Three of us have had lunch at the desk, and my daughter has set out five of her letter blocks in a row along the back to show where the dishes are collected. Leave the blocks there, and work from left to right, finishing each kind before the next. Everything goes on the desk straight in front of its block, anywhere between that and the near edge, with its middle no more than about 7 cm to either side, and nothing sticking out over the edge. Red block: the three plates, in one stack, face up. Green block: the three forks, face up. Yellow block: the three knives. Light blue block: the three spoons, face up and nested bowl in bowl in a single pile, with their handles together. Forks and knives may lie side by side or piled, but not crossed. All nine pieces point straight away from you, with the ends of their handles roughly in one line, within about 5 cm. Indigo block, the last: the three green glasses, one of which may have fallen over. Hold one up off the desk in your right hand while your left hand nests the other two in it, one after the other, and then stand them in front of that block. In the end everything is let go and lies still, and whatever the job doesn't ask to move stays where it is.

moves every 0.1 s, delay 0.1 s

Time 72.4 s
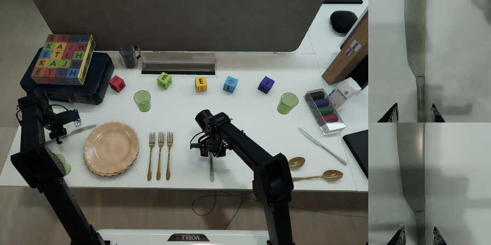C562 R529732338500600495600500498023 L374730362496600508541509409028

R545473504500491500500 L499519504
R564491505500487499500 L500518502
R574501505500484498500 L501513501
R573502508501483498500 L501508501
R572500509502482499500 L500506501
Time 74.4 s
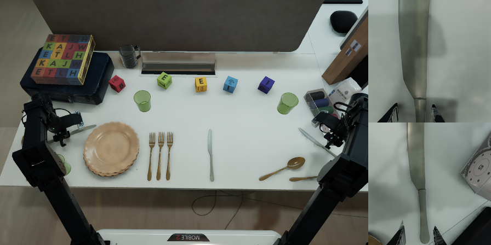C562 R645722349507600500574494567023 L374737363496599509541510409028

R499504499
R499503499
R500503500
R500503500
R500503500
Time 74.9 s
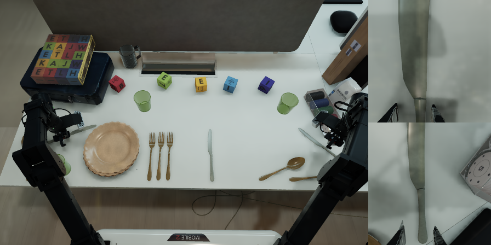C562 R645722349507600499572496569023 L374737363496599509541510409028

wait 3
L501502500
L500503500
L500503500
L500503500
L500503500
L500503500
L500503500
L500502500
L500503500
L500503500
L500503500
L500502500
L500503500
L500503501
L500503500
L500501500500500500472
L500501501500500500472
L499500501500500500485
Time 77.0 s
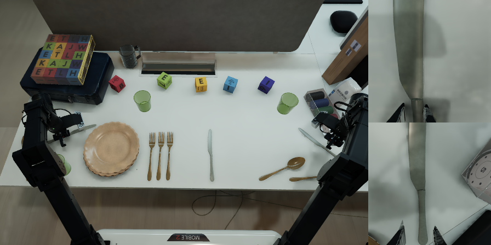C562 R645723349506600499572496569023 L374737363496600509541510409013

L500500500500500500491
L500491499500500500491
L501482499500500500491
L513465496499497500491
L524451493499494500491
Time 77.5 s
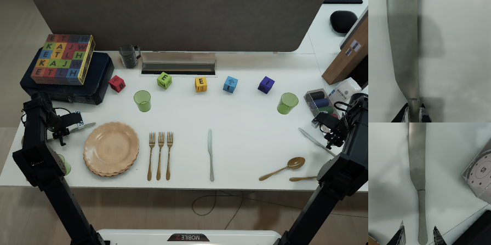C562 R645723349506600499572496569023 L374735363497600509542509410010

L546453488500489500491
L560461485500484500491
L568476483499481500491
L568485484500480500491
L567489484500480501491
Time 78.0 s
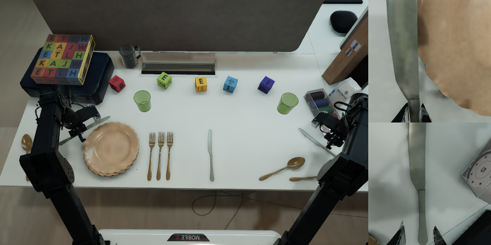C562 R645723349506600499572496569023 L399722358497600506558507419010

L566490486501480502491
L567491486501479502491
L566491486501479501491
L565491486502479501491
L565491485501479501491
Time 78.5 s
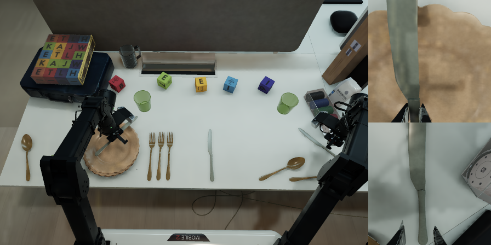C562 R645723349506600499572496569023 L434722351496600504578506438010

L565492484501479502491
L565493484501479502491
L565497485500479502491
L564499485500479502491
L563501485500479502491
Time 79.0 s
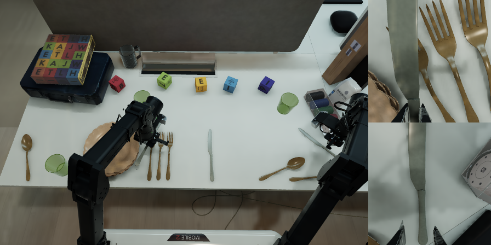C562 R645723349506600499572496569023 L468722345495600503592506462010

L563502485501479502491
L563503485501479502491
L562504485501479503491
L551510487500482503491
L540516489500485503491
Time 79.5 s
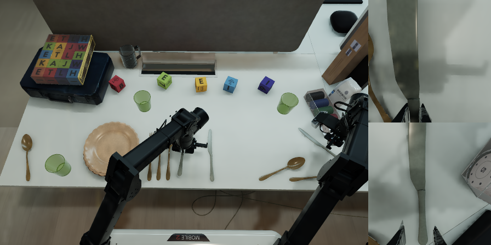C562 R645723349506600499572496569023 L502727338494600501599506489010

L518517494500491503491
L502515499501495502491
L495508503502498501491
L496503505503499501491
L497496505503499501491
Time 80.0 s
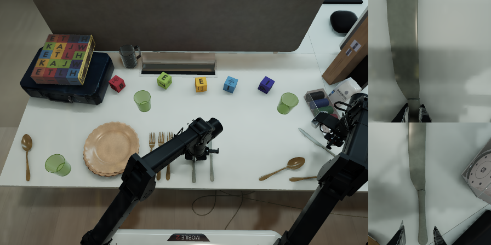C562 R645723349506600499572496569023 L510737335492600498600508499010

L496496504
L496495504
L496496504
L496495504
L496496504
L496496504
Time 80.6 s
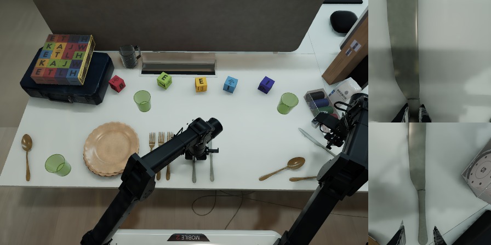C562 R645723349506600499572496569023 L510737335492600499600508500010

L496496503
L497496502
L499496501
L500497500
L501497499
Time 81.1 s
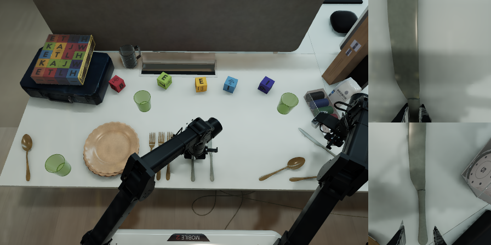C562 R645723349506600499572496569023 L509737336490600501600510500010

L501498498
L501498498
L501499498
L501500498
hold
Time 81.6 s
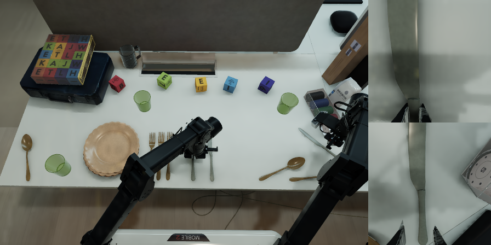C562 R645723349506600499572496569023 L509736337491600501600509500010

hold
hold
hold
hold
R501507499 L500501500500501500515
R502514499499499501500 L500501500500501500515
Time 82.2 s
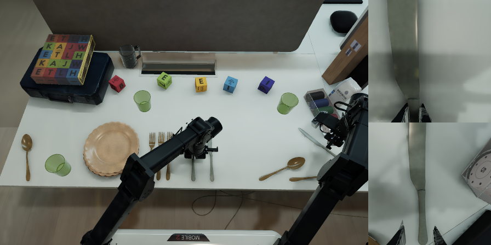C562 R645724349506600498572496569023 L509736336491600501600509500010

R503523499 L500491500500500500513
R505529500499499501500 L500481499
R504527500 L491467496503500499500
R503521501 L482460493506499499500
R501515501 L461465489513497500500
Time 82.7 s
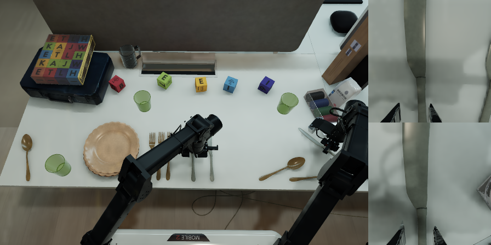C562 R646734348505600496572499570023 L507727335492600502600508500024

R501513502 L444477487518496501500
R501508501 L436485486520495502500
R500505501 L438485490521494501500
R500502500 L437485489522494501500
R500502500 L436485488521495501500
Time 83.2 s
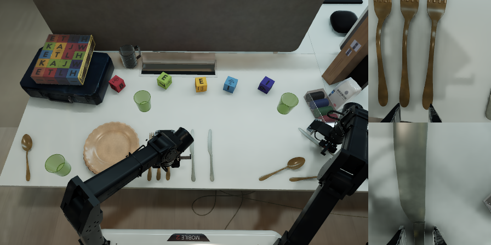C562 R646738348505600497571499570023 L480717324489596526599509508024

L436484487521495501500
R500502500 L436484487521496501500
R500502500 L435484486521496502500
L435484486520496502500
L434483485520497502500
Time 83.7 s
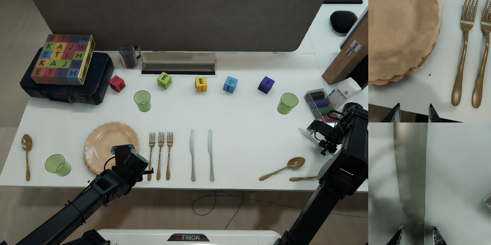C562 R646738348505600497571499570023 L449710314487584553598504517024

L434483484520497503500
L441484485517498503500
L448486487515500503500
L464489492511502502500
L477492496509504502500
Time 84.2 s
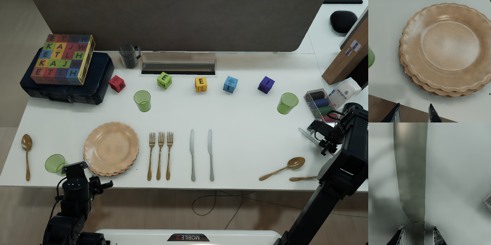C562 R646738348505600497571499570023 L419703305480566572596499528024

L491495501505505502500
L498497504503504502500
L501498505502503501500
L500498505
L500498505
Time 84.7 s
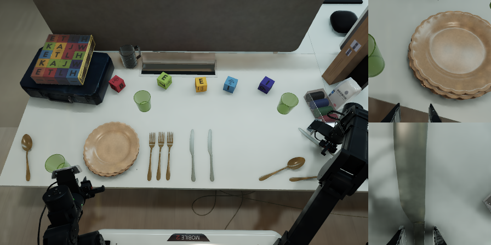C562 R646738348505600497571499570023 L416702304482562576597499524024

L499498504
L499498503
L499499502
hold
hold
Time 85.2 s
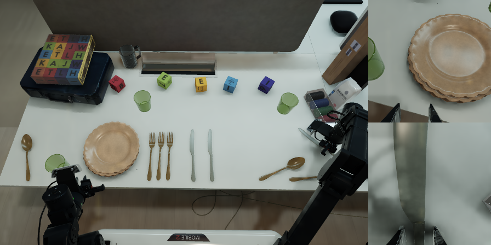C562 R646738348505600497571499570023 L415702305482561577597499524024

hold
hold
R500501500499500501476
R500500500499500501476
R501500501500500500488
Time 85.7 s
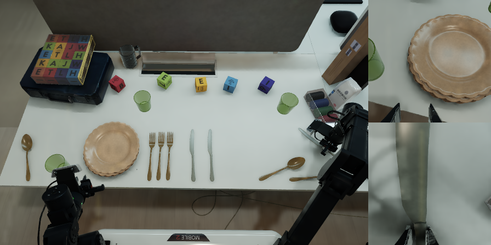C562 R646738348504600496571499570011 L415702305482561577597499523024

R501500500500500500491
R500490500500500500491
R500481500500500500491
R484470497500503500491
R467463495499506500491
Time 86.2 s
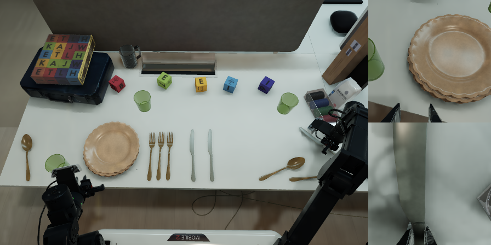C562 R646735349504600497572499570009 L415702305482561577597499524024

R444469493500510500491
R430478494501512500491
R427486494501514500491
R429487496502516500491
R429488495502517500491
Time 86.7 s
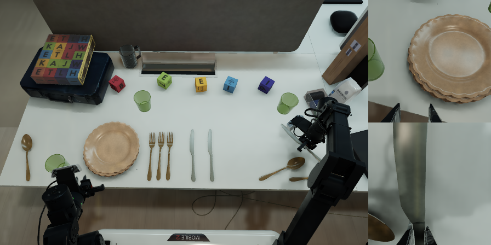C562 R618728346503600495580501559009 L415702305482561577597499524024

R429489494501517500491
R428491494501517500491
R428492494501516500491
R428492494501517500491
R428493493501517500491
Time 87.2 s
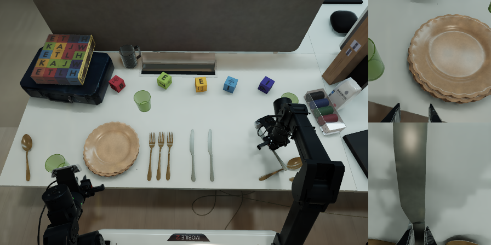C562 R584726343502600495591500541009 L415702305482561577597499524024

R428494492501517501491
R428495492501517501491
R429496493501517500491
R429498494500517500491
R429499492499517500491
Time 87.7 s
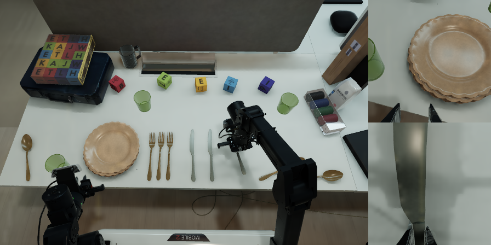C562 R550727341500600496598501521009 L415702305482561577597499524024

R429500491499517500491
R440506492499515500491
R450513493499513500491
R475516496499509500491
R491516500501505500491
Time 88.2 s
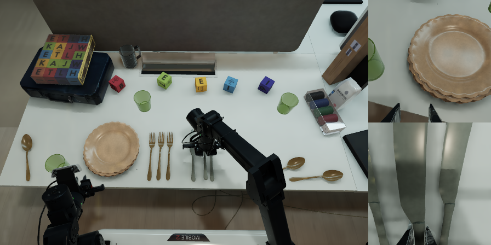C562 R521732337499600494600501502009 L415702305482561577597499524024

R500511501
R501507502
R501501502
R501499502
R501498502
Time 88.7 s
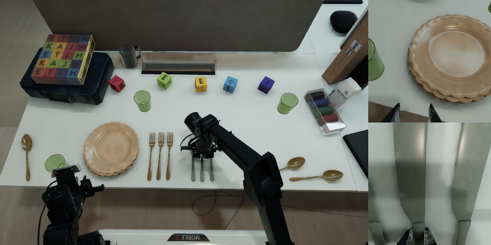C562 R520737337498600495600502499009 L415702305482561577597499524024

R501498502
R500498502
R500498501
R501499502
R501499502
R501499501
R501499501
R501499501
R501499501
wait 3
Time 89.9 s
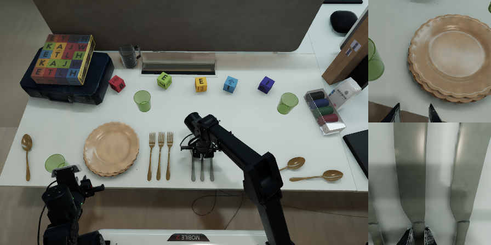C562 R520737338499600496600501498009 L415702305482561577597499524024

hold
R500499500499500500515
R500499500499500500515
R499499499499500500512
R499501497
R499501497
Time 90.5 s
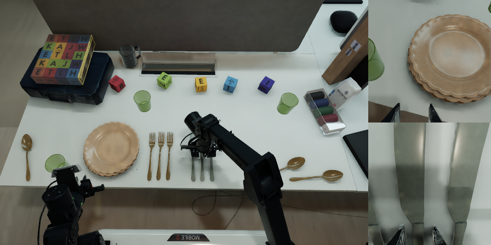C562 R520737338499600497600500498023 L415702305482561577597499524024

R498500498
R498500498
R499489499
R499478499
R513467497500505500500
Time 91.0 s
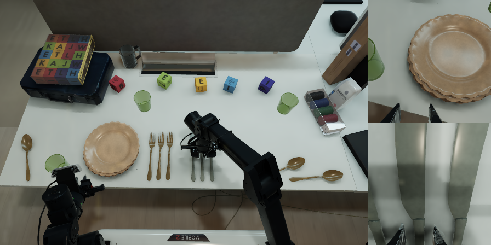C562 R520735338499600495600501498023 L415702305482561577597499524024

R526460495500511500500
R551470493501521500500
R569487491501528500500
R576497490501532500500
R572497493502532501500
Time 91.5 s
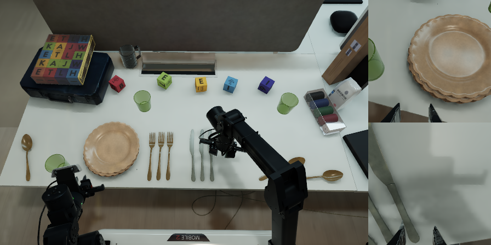C562 R541724333499600495596499471023 L415702305482561577597499524024

R572497494502532501500
R572497493502532500500
R573497492501532500500
R573497491501531500500
R568498491501529501500
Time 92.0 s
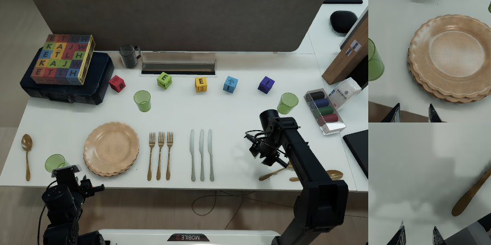C562 R576723328497600497569500427023 L415702305482561577597499524024

R563497491501527501500
R546497494501520501500
R533498495501514500500
R515498499501506500500
R505499500
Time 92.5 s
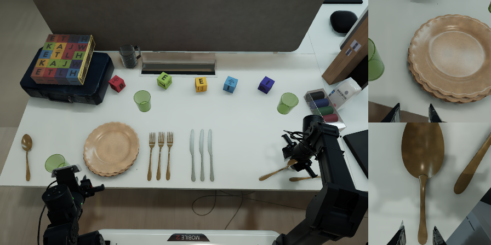C562 R600722324495600499540501408023 L415702305482561577597499524024

hold
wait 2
R499508500500500500505
R498517500500500500505
R497528501
R497535502
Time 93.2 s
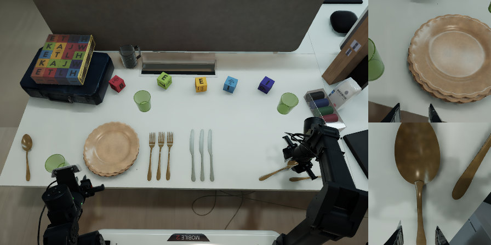C562 R600726324495600499539501408027 L415702305482561577597499524024

R498530502
R500522503
R501511503
R501506502
R500502501
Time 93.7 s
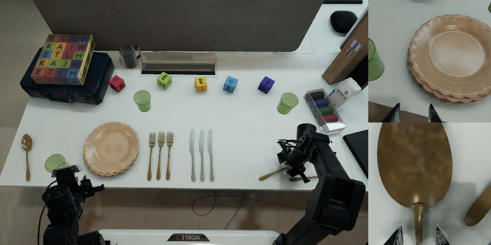C562 R599736324495600499539501408027 L415702305482561577597499524024

hold
hold
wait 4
R500500500500501500472
R500500500500501500472
R500500500500500500485
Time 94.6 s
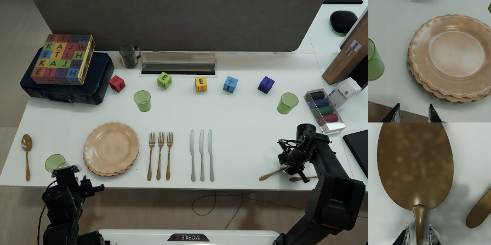C562 R599736324495600499539501408010 L415702305482561577597499524024

R500500500500500500494
R500500500500500500494
R500500500500500500494
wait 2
R500489499
R500478499
R482470505500487500494
R465469511501474499494
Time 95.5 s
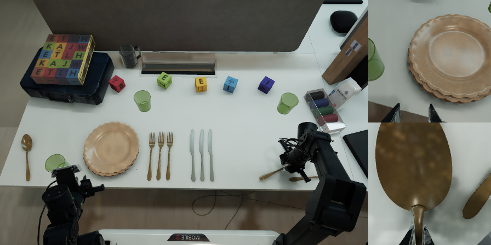C562 R598732325495600499540501408006 L415702305482561577597499524024

R444481516500459499494
R438491518500452498494
R434498520500448499494
R435499520499448499494
R442504518500452499494
